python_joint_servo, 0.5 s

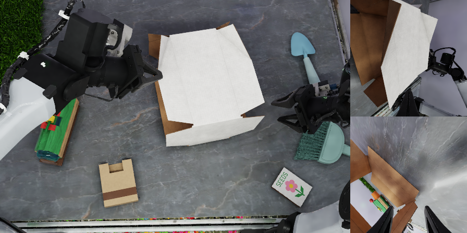R joints -22 96 61 -52 -40 29, 313 -312 79, 28 58 -76, -66 -46 -59, 48. L joints -31 93 79 -29 33 -59, 332 -3 225, 24 -78 -57, 11 -56 82, 0. Camera 0 -2 850, 36 -6 -93, -2 -100 5
right.servo_j([-0.378, 1.672, 1.066, -0.907, -0.700, 0.506])
right.gripper.move(0.048)
left.servo_j([-0.541, 1.620, 1.372, -0.505, 0.576, -1.037])
left.gripper.move(0.000)

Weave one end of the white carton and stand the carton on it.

right.servo_j([-0.510, 1.551, 0.906, -0.712, -1.058, 0.183])
right.gripper.move(0.046)
left.servo_j([-0.541, 1.620, 1.372, -0.501, 0.578, -1.039])
